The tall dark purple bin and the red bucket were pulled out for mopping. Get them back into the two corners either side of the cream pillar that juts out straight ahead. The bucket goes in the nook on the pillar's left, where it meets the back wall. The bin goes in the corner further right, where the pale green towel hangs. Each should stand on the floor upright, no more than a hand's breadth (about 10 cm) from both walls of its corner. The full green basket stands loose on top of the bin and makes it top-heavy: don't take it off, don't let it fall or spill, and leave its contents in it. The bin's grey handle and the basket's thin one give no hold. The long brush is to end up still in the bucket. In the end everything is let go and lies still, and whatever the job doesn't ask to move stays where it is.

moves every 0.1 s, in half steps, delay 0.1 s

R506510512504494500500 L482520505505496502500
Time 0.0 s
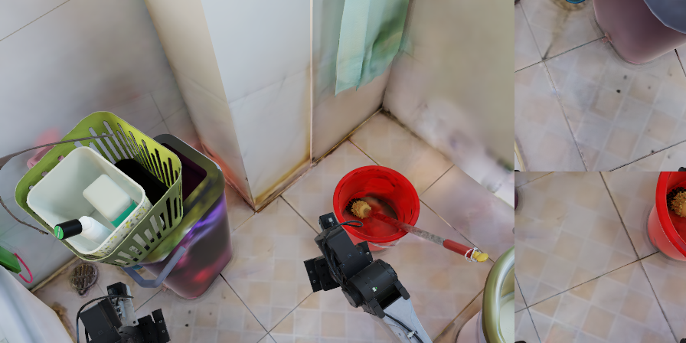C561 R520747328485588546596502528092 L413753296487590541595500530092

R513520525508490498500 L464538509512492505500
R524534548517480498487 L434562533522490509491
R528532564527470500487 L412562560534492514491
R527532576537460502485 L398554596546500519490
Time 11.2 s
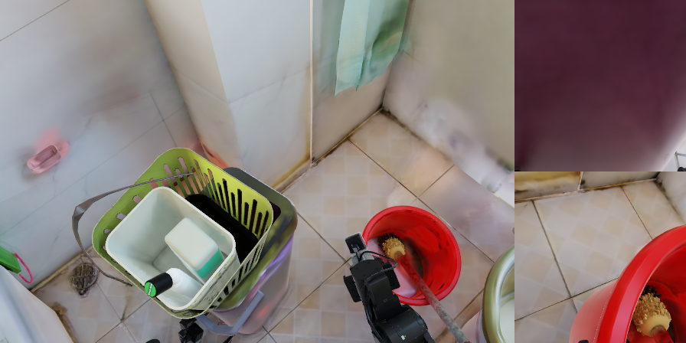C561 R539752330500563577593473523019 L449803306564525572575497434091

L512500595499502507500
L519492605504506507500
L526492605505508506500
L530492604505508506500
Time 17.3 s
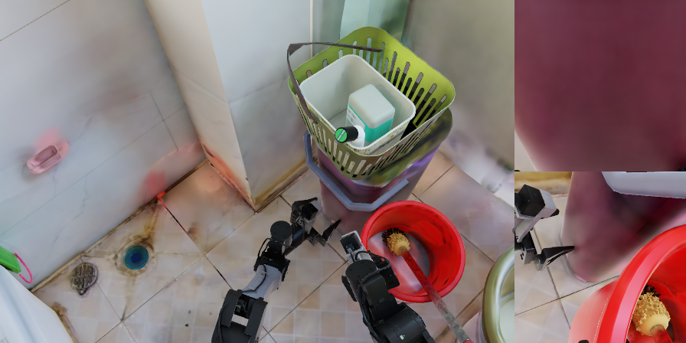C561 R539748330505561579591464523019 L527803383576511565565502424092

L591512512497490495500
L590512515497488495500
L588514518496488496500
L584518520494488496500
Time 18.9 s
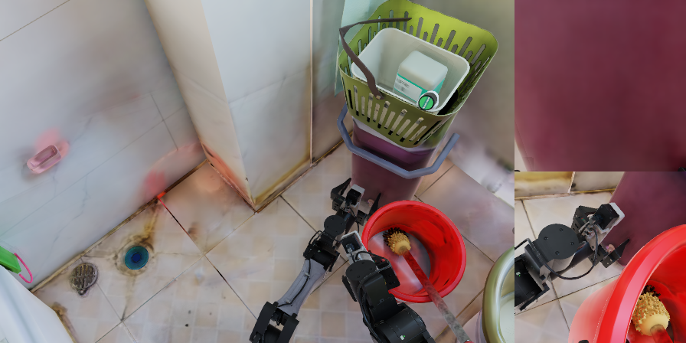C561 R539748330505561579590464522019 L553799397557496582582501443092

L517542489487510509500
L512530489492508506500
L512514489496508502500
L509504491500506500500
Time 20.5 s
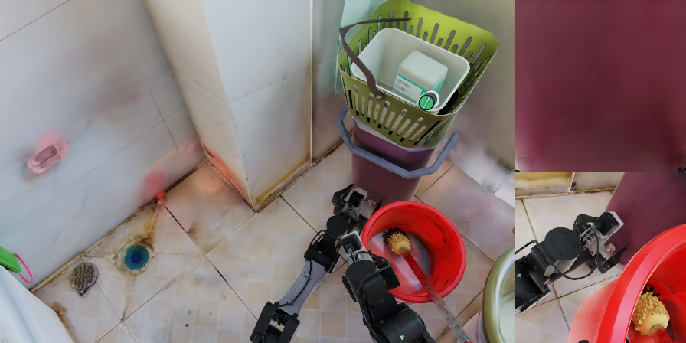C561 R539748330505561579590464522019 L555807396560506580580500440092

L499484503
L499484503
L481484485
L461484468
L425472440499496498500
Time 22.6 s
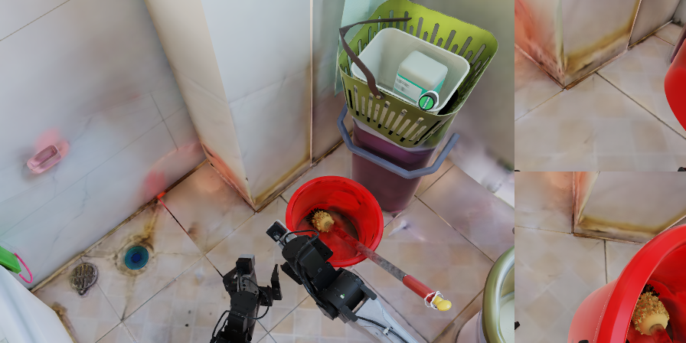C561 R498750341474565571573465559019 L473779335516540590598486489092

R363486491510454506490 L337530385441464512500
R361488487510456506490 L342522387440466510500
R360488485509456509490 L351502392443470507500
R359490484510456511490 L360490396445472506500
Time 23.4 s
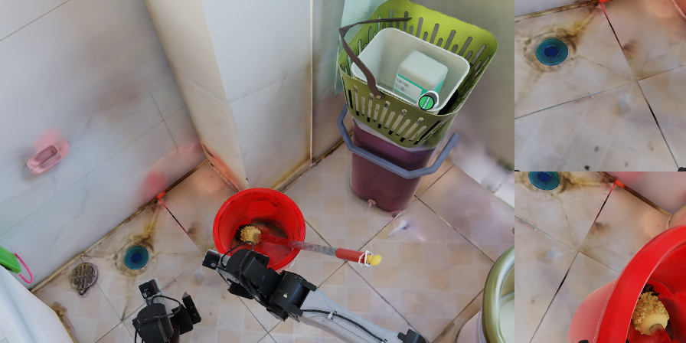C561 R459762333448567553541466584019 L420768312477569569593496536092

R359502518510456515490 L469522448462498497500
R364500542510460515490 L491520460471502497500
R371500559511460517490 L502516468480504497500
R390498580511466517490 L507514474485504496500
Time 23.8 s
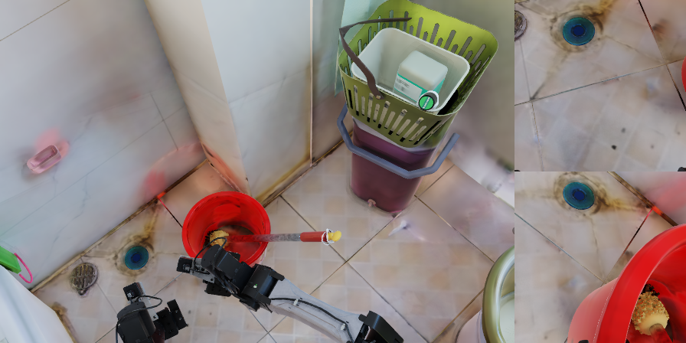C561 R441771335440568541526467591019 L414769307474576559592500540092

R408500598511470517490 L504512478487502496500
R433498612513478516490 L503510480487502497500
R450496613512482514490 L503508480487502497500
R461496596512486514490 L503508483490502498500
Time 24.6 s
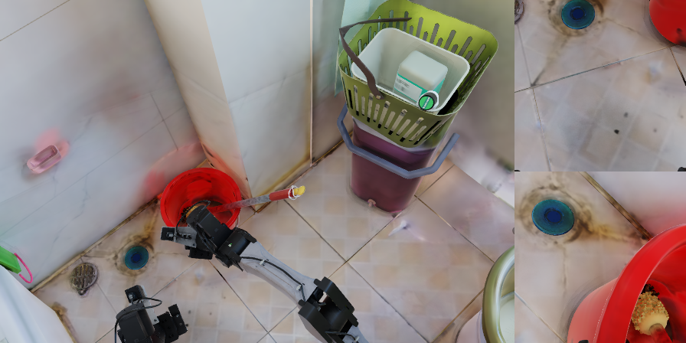C561 R425783360434566536516466593018 L414771304476580554592501538092

R483490533505488511490
R478496527503490510490
R474500520503490510490
R465504515502492508490
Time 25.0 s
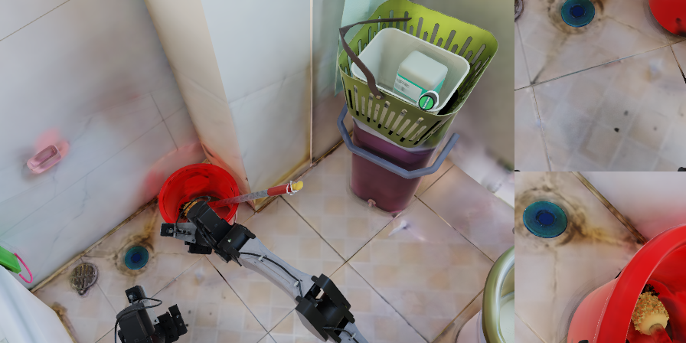C561 R424784364432564536515465592018 L414771304476581554592501538092

R459510512502492508490
R456514511499492507490
R459516507498494505490
R464518500496494504490
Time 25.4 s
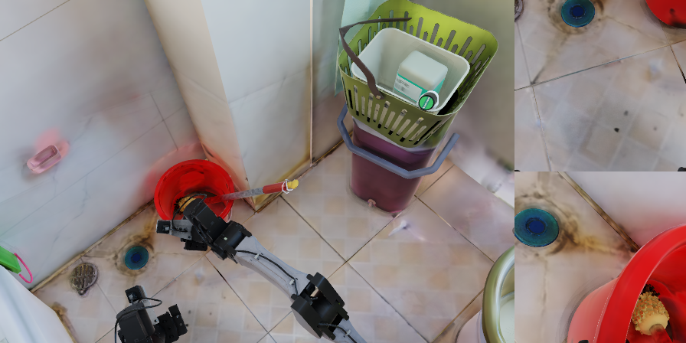C561 R420784367431562538516462591018 L414771304476581554592501538092

R472518494495494503490
R479518490492494502490
R482518491492494502490
R484518490492494502490
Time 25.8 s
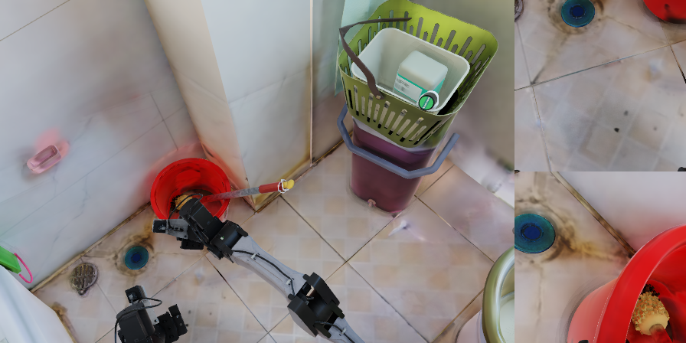C561 R418784368431561538516461591018 L414771304476581554592501538092

R484518490493494504490
R484518490493494504530
R484520490493494504530
R487520491492494502523
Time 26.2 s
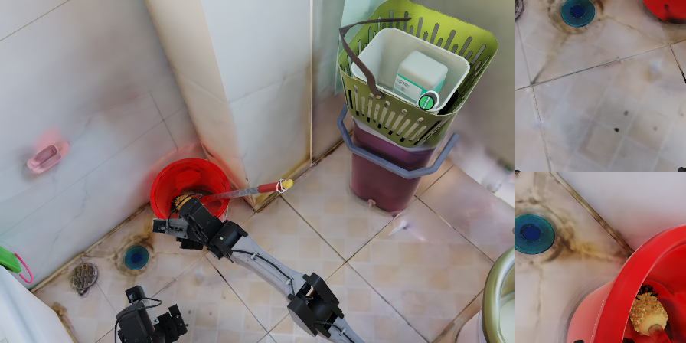C561 R417783368430560539516461591035 L414771304476581554592501538092

R495532489490494498500
R504538494488496495500
R506534495490498494500
R510526497493500495500
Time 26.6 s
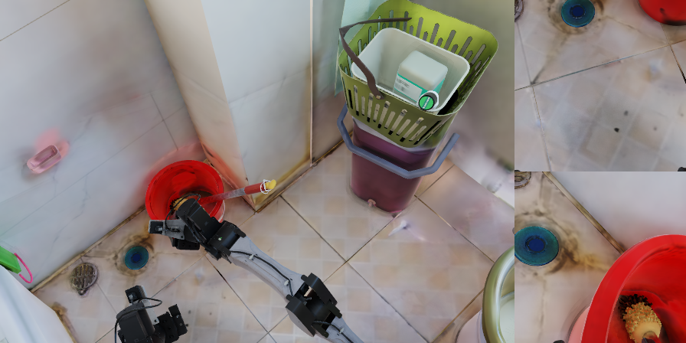C561 R415784367428559536514461591047 L414771304476581554592501538092

R511516499494502496500
R511512499496502496500
R510512497496502496500
R507510496496502496500
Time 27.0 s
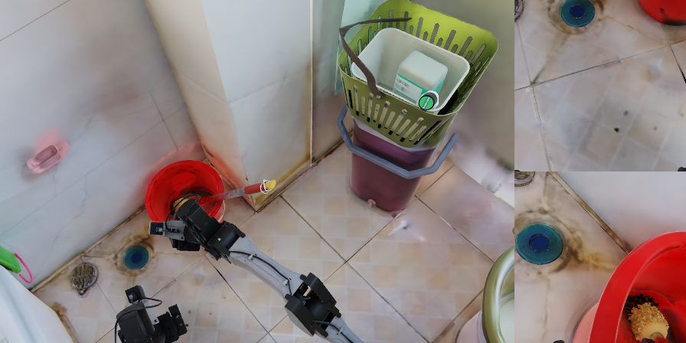C561 R415785366428560535513463592047 L414771304476581554592501538092

R507508496
R506506499
R503502501
R501496502
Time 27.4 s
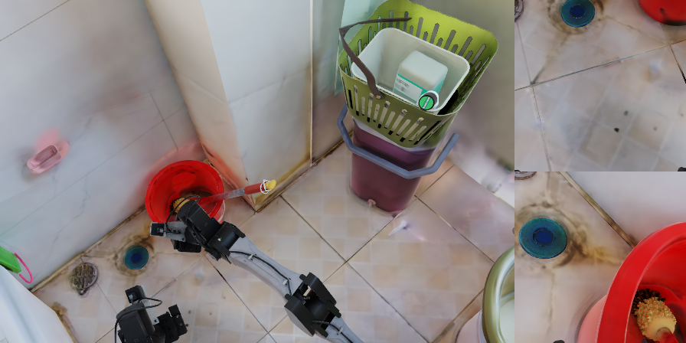C561 R415787366429562534513465593047 L414771304476581554592501538092

R498490501
R499490503
R499490503
R499490503
R499490503
R499490503
R509474500
R517456494
R535424485
R551392477
R576366459
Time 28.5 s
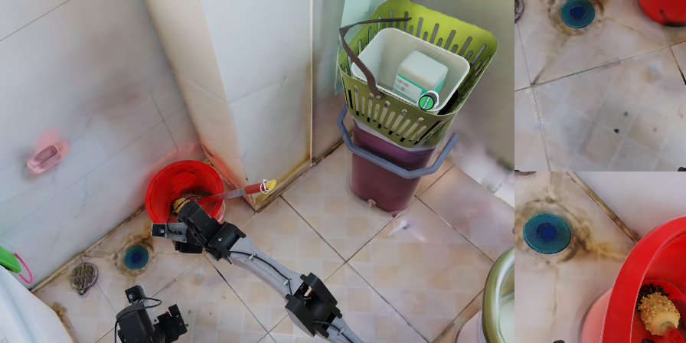C561 R417786364430564533512466593047 L414771304476580554592501538092

R594358450504500504500
R601384442
R595410443
R572446452
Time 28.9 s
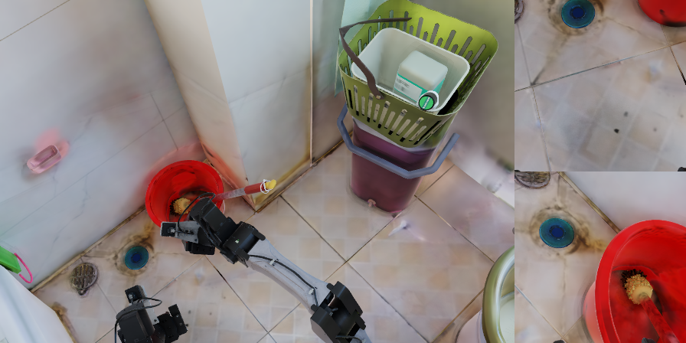C561 R430767356430562534514465593047 L414771304476580554592501538092

R552468465
R529480481
R517484489
R511484495504496503500
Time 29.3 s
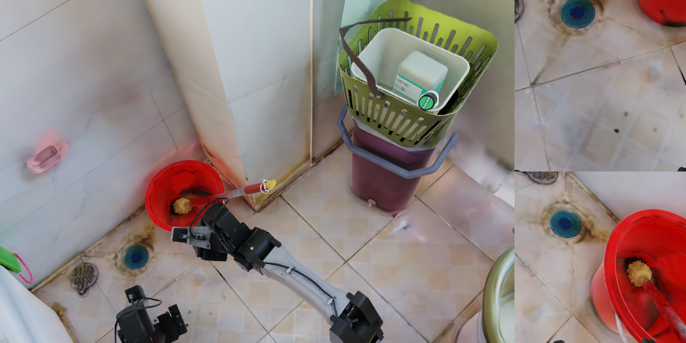C561 R437763352430563534514466593047 L414771304476580554592501538092

R511482495504496503500
R511482495504496503500
R509480495504496504500
R507480496504496504500
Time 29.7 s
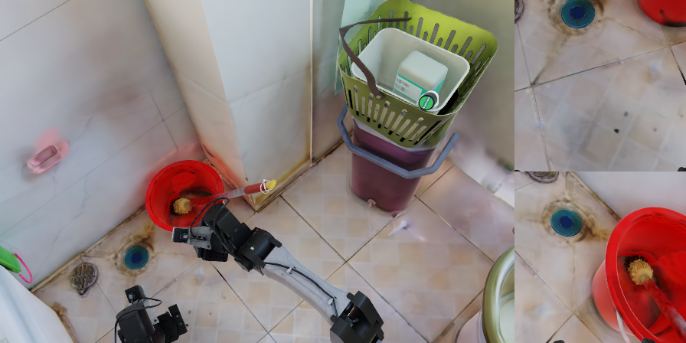C561 R438764351430563534514466593047 L414771304476580554592501538092

R503482496504496504500
R499486498504496503500
R496494500
R496498502
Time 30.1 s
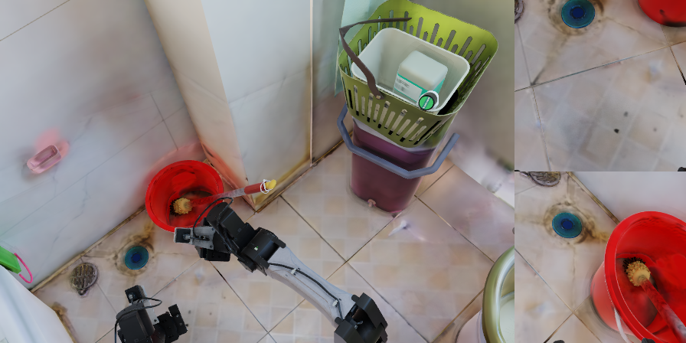C561 R439761350429562533513465593047 L414771304476580554592501538092

R497500504
R497500504
R497500504
R497500504
R497500504
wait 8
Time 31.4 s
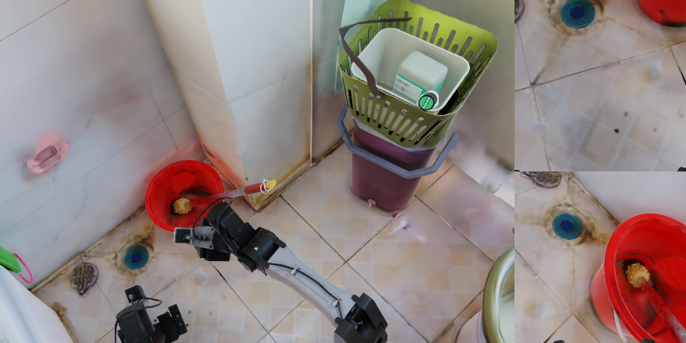C561 R439761351429562533513464593047 L414771304476580554592501538092

R499504503
R499506503
R498506501
R498506501
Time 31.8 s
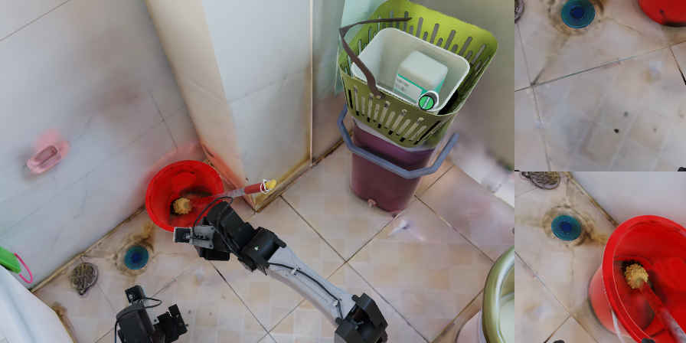C561 R439760351428561534513464592047 L414771304476580554592501538092

R498506501
R500508500
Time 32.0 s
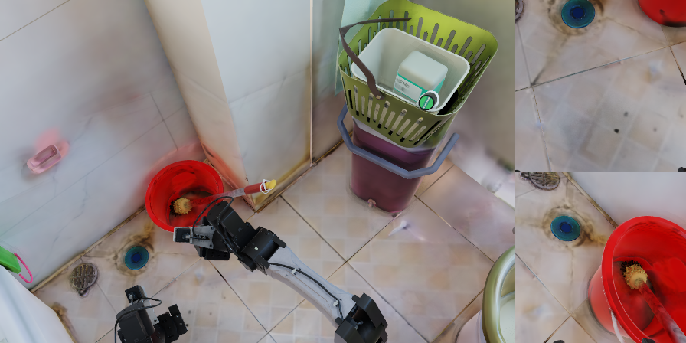C561 R439760351428561534513464592047 L414771304476580554592501538092

done
